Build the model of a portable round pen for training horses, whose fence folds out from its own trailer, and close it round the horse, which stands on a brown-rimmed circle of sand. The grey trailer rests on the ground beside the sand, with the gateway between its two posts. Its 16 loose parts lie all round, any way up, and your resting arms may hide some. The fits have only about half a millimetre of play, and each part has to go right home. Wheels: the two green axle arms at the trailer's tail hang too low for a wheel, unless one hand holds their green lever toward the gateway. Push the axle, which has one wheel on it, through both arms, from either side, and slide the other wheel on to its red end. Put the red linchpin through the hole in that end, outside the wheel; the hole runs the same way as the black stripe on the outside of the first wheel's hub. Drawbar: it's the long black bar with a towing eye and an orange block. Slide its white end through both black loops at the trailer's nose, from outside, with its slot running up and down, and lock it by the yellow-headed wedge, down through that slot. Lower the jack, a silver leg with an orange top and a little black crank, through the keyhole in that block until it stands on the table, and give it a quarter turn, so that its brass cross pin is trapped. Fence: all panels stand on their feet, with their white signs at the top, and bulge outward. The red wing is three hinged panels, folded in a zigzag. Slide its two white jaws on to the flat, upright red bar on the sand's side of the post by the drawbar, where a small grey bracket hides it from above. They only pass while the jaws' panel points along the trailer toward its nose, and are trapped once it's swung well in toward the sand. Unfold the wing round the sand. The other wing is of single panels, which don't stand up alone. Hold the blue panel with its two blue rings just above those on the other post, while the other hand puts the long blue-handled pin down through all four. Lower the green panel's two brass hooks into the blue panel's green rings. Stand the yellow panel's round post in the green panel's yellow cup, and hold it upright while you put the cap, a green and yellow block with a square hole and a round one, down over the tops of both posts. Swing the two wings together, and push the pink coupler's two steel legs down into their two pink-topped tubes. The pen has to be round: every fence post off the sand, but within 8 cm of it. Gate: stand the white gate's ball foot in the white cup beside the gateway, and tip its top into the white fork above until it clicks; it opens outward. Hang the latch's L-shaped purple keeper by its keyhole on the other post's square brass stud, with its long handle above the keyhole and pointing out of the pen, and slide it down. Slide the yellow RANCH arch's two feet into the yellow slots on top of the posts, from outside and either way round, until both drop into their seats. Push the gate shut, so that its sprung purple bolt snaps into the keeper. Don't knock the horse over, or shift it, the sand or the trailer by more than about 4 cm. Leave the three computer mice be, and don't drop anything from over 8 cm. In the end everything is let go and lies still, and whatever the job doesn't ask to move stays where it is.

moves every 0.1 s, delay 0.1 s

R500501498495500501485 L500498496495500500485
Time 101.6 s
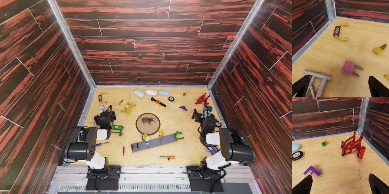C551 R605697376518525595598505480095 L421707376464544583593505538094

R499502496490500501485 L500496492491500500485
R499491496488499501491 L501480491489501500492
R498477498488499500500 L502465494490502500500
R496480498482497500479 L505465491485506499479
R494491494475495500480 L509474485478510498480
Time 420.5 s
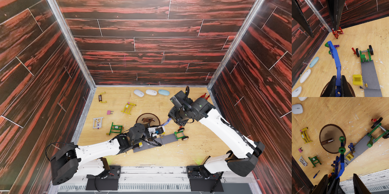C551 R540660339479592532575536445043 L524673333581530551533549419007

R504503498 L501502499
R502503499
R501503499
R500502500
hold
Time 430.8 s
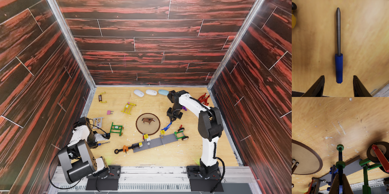C551 R548706357488597479587500450007 L413719320495600498528500404045

L497507501
L497508501
L497508501
L497508501
L498508501
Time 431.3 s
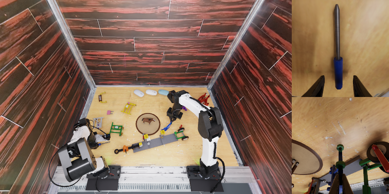C551 R548706357488597479587500450007 L413722320495600498528500404045

L498507501
L498506502
L498505501
L498504501
L499503500
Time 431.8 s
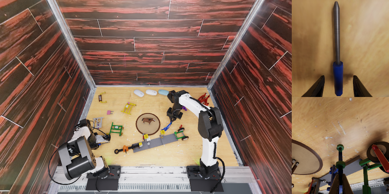C551 R548706357488597479587500450007 L413724320495600499528500404045

L498502501
hold
hold
hold
L499500499500499500470
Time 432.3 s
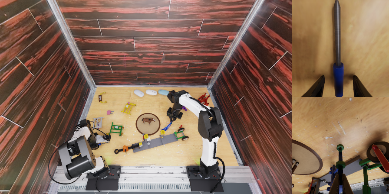C551 R548706357488597479587500450007 L413725320495600499528501404045

L499500500500499500470
L500500500500499500469
L500500500500500500484
L500500500500500500488
L500500500500500500488
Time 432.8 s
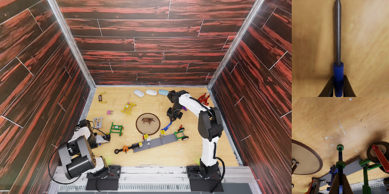C551 R548706357488597479587500450007 L413725320495600499529501404013

L500500500500500500488
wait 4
L502492500499496499490
L504483500497493498490
L502473518498485498490
L498464537500479499490
L499466558501473499490
L503471567501469499490
L510479571500466498490
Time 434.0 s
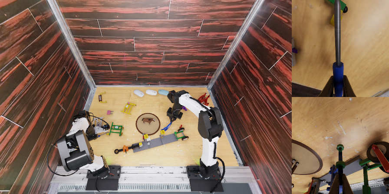C551 R548706357488597479587500450007 L411715334496600499546501411013

L515483572500465498490
L521489571500464498490
L526492571500464498490
L534498568499465498490
L539502566499465499490
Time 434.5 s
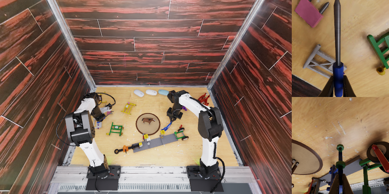C551 R548706357488597479587500450007 L417712366498600500575502434013

L545508561499466499490
L549512557499466499490
L548517549499470499490
L546520543500475499490
L533519526500484499490
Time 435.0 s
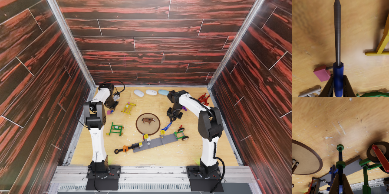C551 R548706357488597479587500450007 L435718393500600501593501464013

L521517514499491500490
L509508506500495501490
L504501507501497501490
L502497507502498501490
L501497507
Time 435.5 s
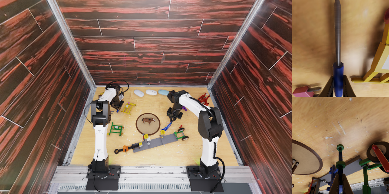C551 R548706357488597479587500450007 L443724396501600499596499472013

L502498505
L502498505
L501498504
L499499503
hold
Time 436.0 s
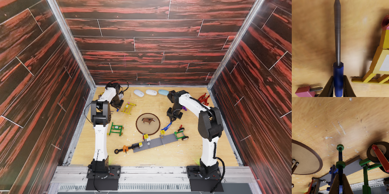C551 R548706357488597479587500450007 L443723398501600501596499474013

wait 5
L499502499
L497504499501500500490
L497506499
L497508498
L498508499
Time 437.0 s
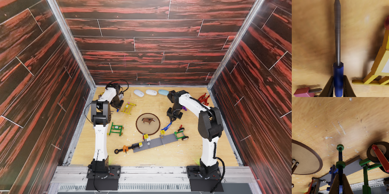C551 R548706357488597479587500450007 L442724397501600500597499474013

L498507500503500499490
L498505501
L500500500500500500490
hold
hold
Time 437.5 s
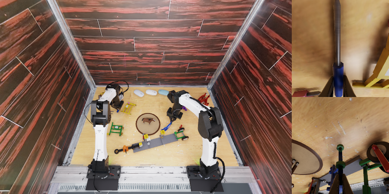C551 R548706357488597479587500450007 L442725397501600501597499474013

hold
hold
L499501500500500500521
L500501500501500500521
L500500500501500500517
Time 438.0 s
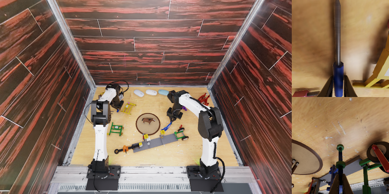C551 R548706357488597479587500450007 L442725397501600500597499474024

hold
hold
hold
hold
hold
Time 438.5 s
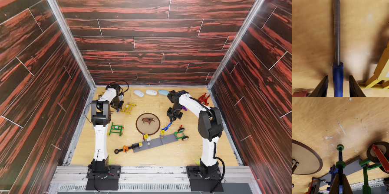C551 R548706357488597479587500450007 L442726397501600500597499474032

L500497501
L500497501
L500497502
L500497502
L500497501
L500497501
L500497501
L500497501
L500497501
L500497501
L500497501
L500497500
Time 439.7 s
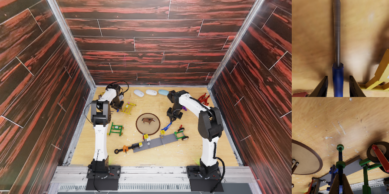C551 R548706357488597479587500450007 L442726397501600500597500474032

L500498500
L500498500
L500498500
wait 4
L500492502501500499500
L499485504502499498500
L500474517512499496500
L500464529521498494500
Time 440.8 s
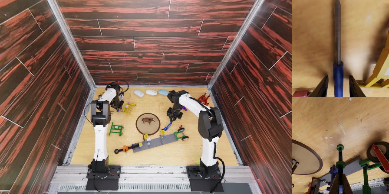C551 R548706357488597479587500450007 L442724397501600502597500474032

L498458537533497490500
L496457542541497487500
L494462535545498487500
L494464534548500487500
L496471522548502489500
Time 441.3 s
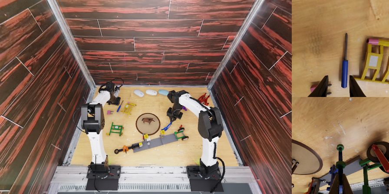C551 R548706357488597479587500450007 L440710403509592538598499478032

L498474516549503490500
L499478500547504493500
L500478490546505494500
L501485482540504496500
L501491480535504497500
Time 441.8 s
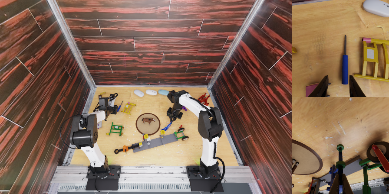C551 R548706357488597479587500450007 L438712392517567572597499478032

L502505486522503498500
L502517490511503498500
L502509502508502499500
L501508503505502499500
L501503504504502499500
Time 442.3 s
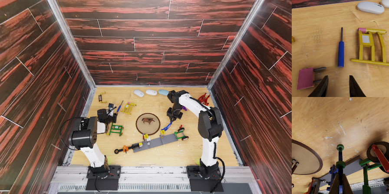C551 R548706357488597479587500450007 L438718384519555581597500477032

L501501504504502499500
L501504503502502499500
L501505502
L501505501
L501502501
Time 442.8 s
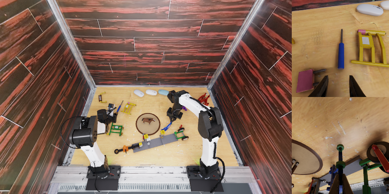C551 R548706357488597479587500450007 L438718384520553582597500476032

hold
hold
hold
hold
L499502499
